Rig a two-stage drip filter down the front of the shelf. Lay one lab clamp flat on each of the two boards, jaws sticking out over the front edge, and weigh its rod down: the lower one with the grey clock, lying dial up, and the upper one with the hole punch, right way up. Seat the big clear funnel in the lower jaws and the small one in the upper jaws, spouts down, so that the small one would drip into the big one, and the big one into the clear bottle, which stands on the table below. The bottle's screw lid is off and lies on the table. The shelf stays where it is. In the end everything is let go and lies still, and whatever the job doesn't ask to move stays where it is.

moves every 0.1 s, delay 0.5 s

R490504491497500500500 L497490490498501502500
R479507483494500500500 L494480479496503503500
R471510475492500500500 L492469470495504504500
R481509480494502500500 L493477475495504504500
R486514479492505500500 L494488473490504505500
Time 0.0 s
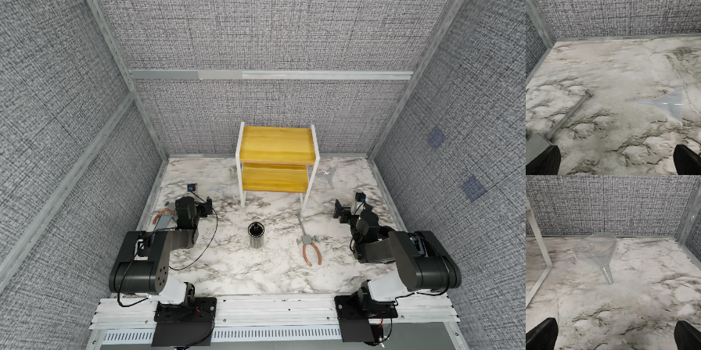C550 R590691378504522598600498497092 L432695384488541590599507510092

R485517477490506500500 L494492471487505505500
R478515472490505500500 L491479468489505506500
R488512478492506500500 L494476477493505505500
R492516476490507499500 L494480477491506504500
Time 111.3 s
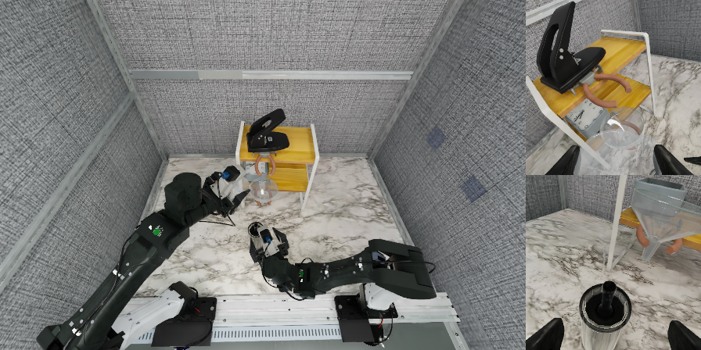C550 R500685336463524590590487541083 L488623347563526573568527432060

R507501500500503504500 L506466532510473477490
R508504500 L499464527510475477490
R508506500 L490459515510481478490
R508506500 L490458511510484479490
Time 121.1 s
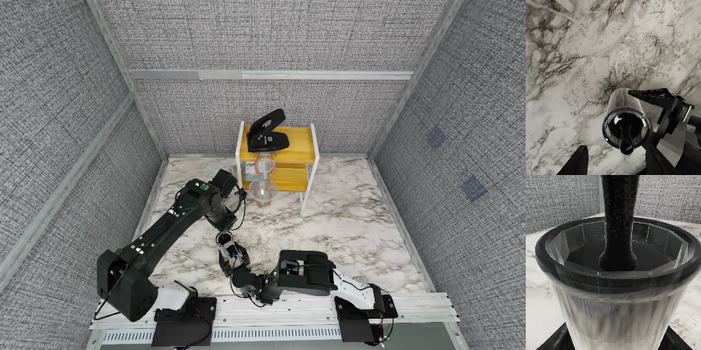C550 R466711337448512584585499553061 L469676342508598517573505432047

L497497489493502504500
L498495492496502503500
L499494494498501502500
L499494496
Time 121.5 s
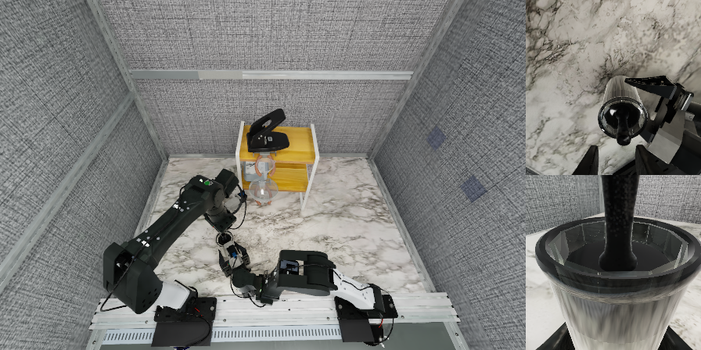C550 R466711337448512584585499553061 L468677340504600508572503431031

L500494497
L500495497
L500496497
L499498497
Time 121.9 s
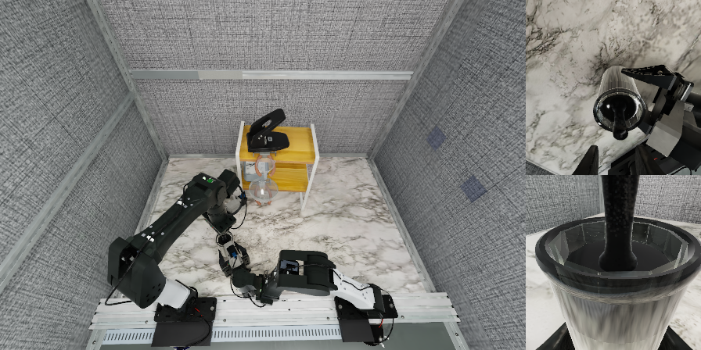C550 R466711337448512584585499553061 L467678338501600502571501430031

L499499498
hold
hold
hold
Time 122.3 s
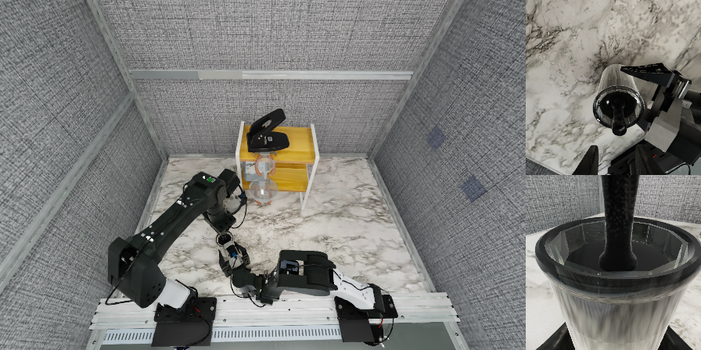C550 R466711337448512584585499553061 L467677337501600501571501430031

hold
L500509499
L499516497500501500500
L499519496
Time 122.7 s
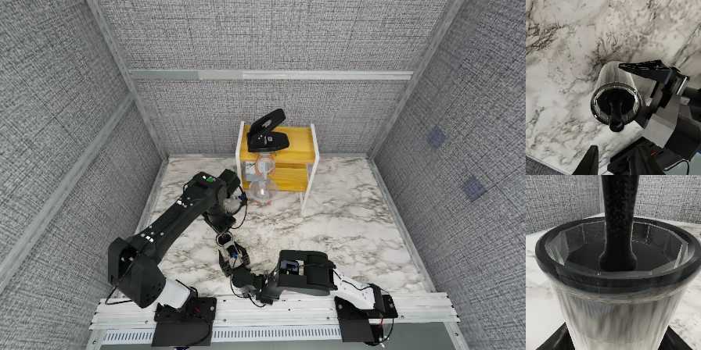C550 R466711337448512584585499553061 L467677337500600500571500429031

L499518497
L501515500503500498500
L501514501503500498500
L501511501503500498500
L501509502
L501509501
L500510500
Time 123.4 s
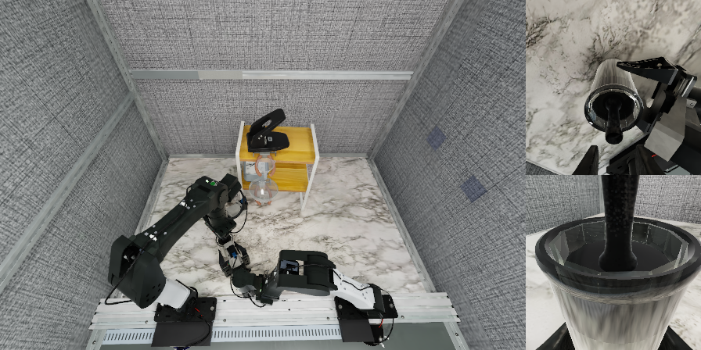C550 R466711337448512584585499553061 L467682335499600498570500429031

L500511500
L500510500
L500507500
L500504500
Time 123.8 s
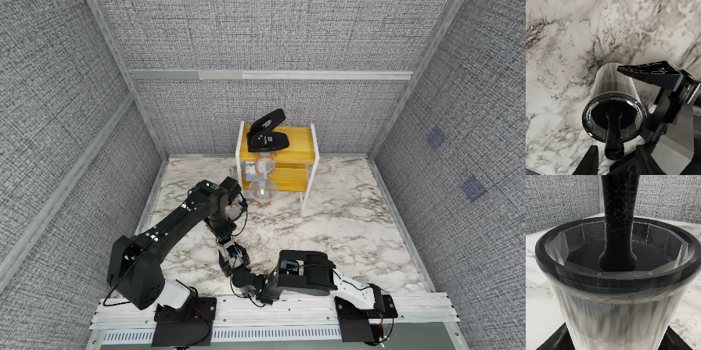C550 R466711337448512584585499553061 L467685336499600499570500429031

L500503500
L500502499
L500502499
hold
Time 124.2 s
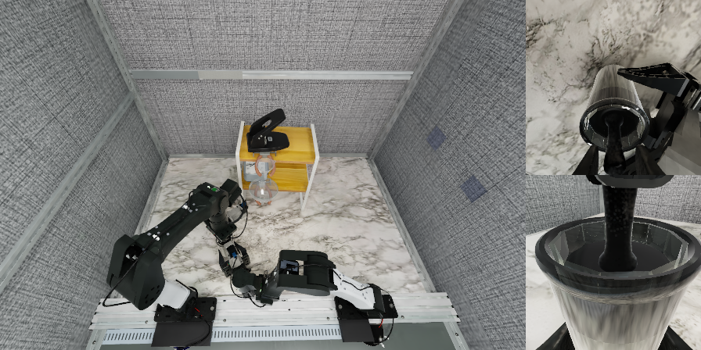C550 R466711337448512584585499553061 L467688336499600499570500429031

hold
hold
L500500499499500500469
L499500499499500500469
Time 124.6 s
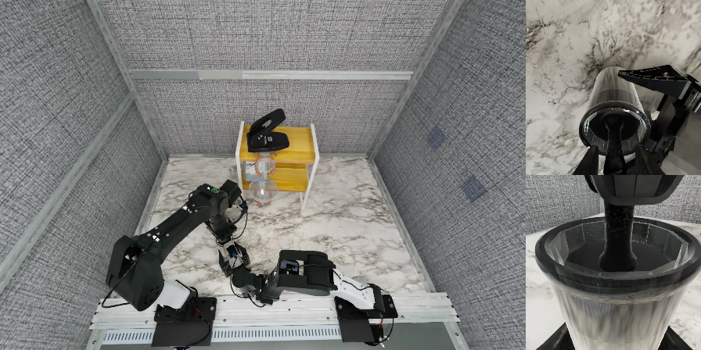C550 R466711337448512584585499553061 L467688336500600500570500429031

L500500499499500500486
L500500499499500500487
L500500499499500500487
L500500499499477500490
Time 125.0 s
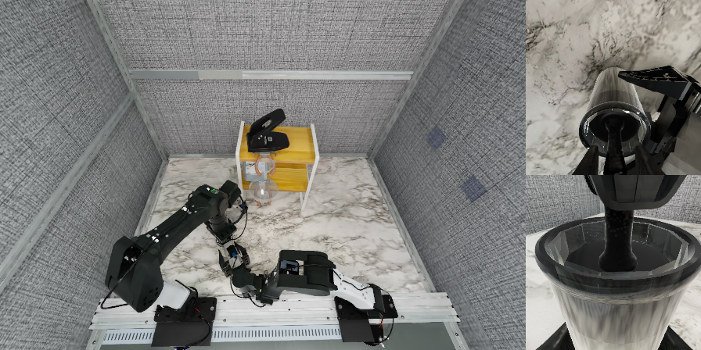C550 R466711337448512584585500553061 L467688336500600501570501429023

L500500499499453500490
L500500499499433499490
L500500500499421499490
R502500501 L501500500499416499490
L501500500499415499490
R502500501 L500500500499414499490
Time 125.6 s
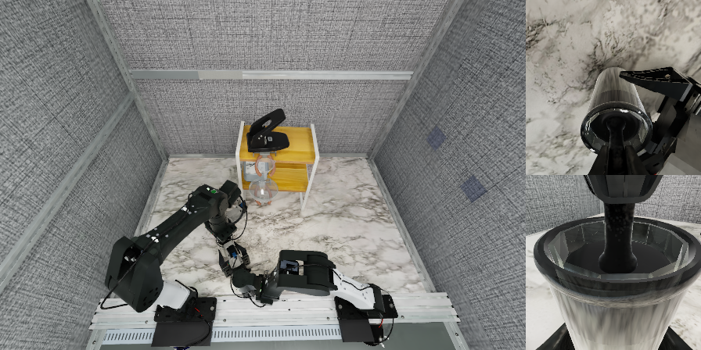C550 R466711337447512584585500553061 L467688336500600501576501435014

R502500501 L500500500499414499490
R502500501 L500500500499413499490
L500500500499413499490
L500492500499437499490
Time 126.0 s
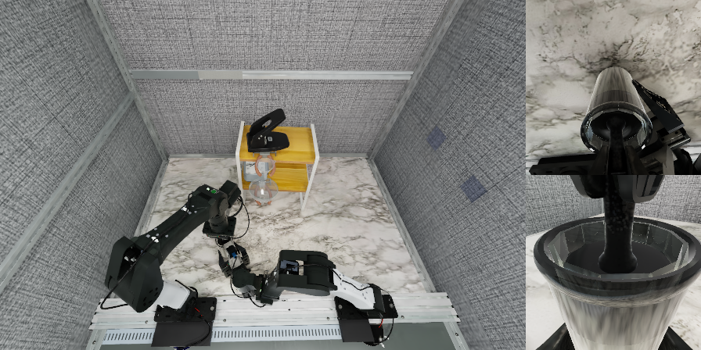C550 R465711336447512584584500554061 L467688336500600501600500500014

L500484499499460499490
L500479499498478500490
L499474499499488501490
L499472499499494501490
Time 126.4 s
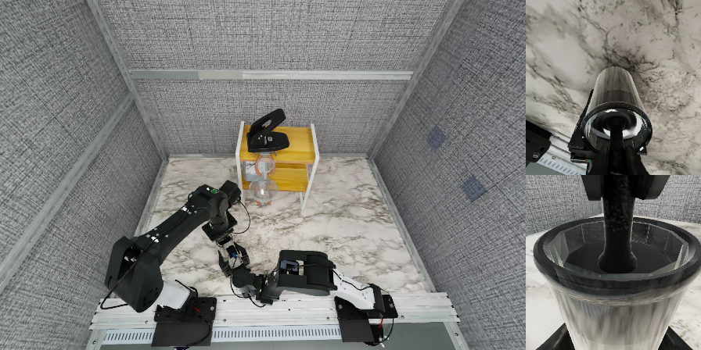C550 R465711336447512584584500554061 L466688337500600501569499573014

L499473499499496501490
L498482498498498501490
L497492496496498502490
L496499495495499503490
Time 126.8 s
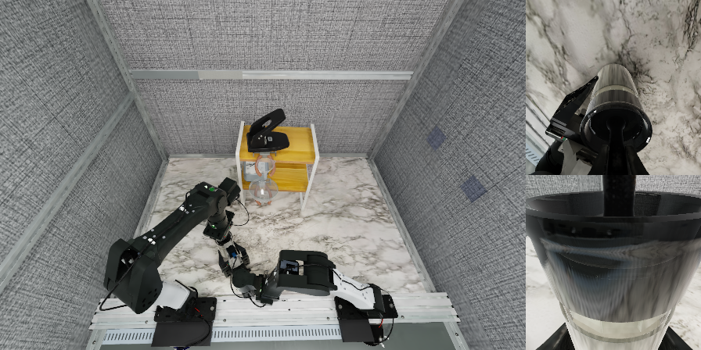C550 R465711336447512584584500554061 L466684337501600502534498594014

L497500496496499503490
L497499498498499502490
L498499499
L498499499
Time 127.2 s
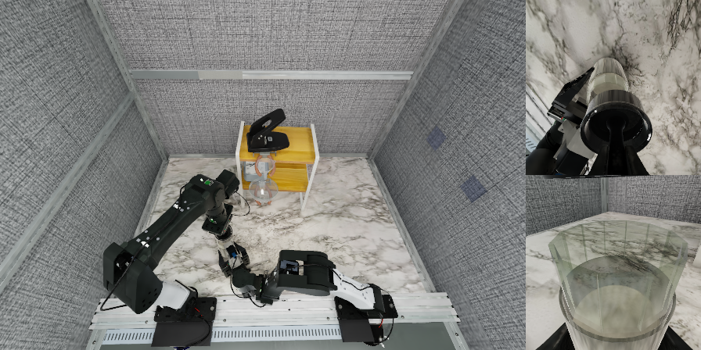C550 R465711336447512584584500554061 L467676338503600504531495595014

L498499499
L498500499
L498500499
hold
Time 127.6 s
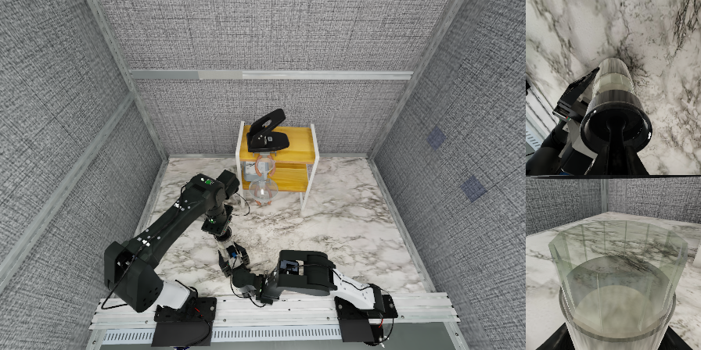C550 R465711336447512584584500554061 L466676337502600502531498595014

hold
hold
L485500505500499501490
L471500511
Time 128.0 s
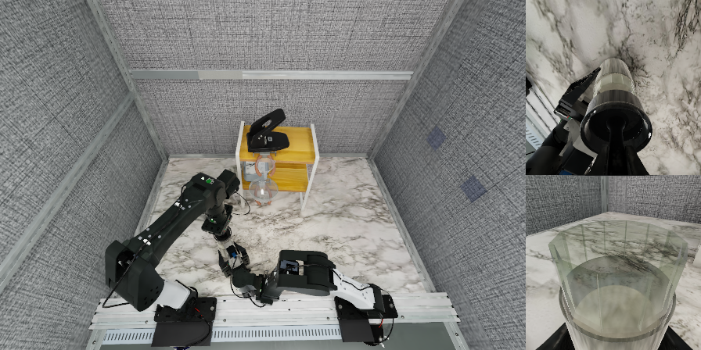C550 R465711336447512584584500554061 L466676337501600501530499595014

L464500515500498501490
L462500518
L463501519501502500490
L464501519502503500490
R508494504500503500490 L466509520502503500490
R516488509500506500490 L468516520503504500490
R515488509500505500490 L479515518503504500490
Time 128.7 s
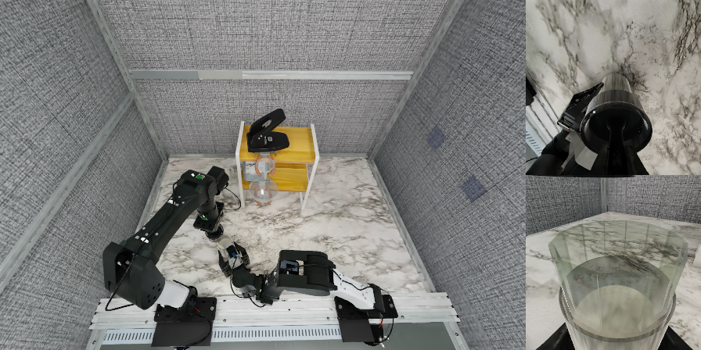C550 R465711336447512584584500553061 L457676339500600499525501597014

R521486512500508501490 L487527515503504500490
R527484517501511503490 L491536514503504500490
R526484518501512504490 L493535512503502500490
R531484522501515506490 L493534515504501500490
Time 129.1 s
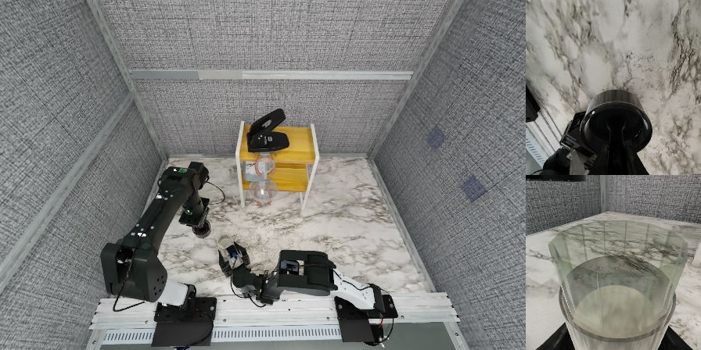C550 R466711336447513584585500553061 L446676343500600498522502598014

R535485524501517507490 L494534517506501500490
R540485525501518507490 L493537516506501500490
R543486526502519507490 L492540515505500500490
R542486526502519508490 L492539517506500500490
